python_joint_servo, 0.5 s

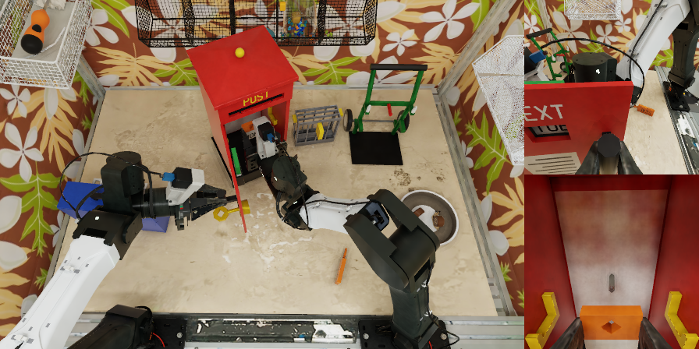R joints 43 119 64 59 17 -1, 456 48 190, 90 43 5, 43 -90 -1, 46. L joints -9 64 44 -12 67 30, 246 104 256, 17 -96 -20, -99 -17 0, 16. Camera -5 10 855, 45 2 -89, 1 -100 -2
right.servo_j([0.743, 2.077, 1.114, 1.036, 0.303, -0.012])
right.gripper.move(0.046)
left.servo_j([-0.165, 1.117, 0.774, -0.211, 1.169, 0.529])
left.gripper.move(0.016)

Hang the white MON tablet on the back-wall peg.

right.servo_j([0.731, 2.167, 1.228, 0.999, 0.290, -0.017])
right.gripper.move(0.041)
left.gripper.move(0.001)
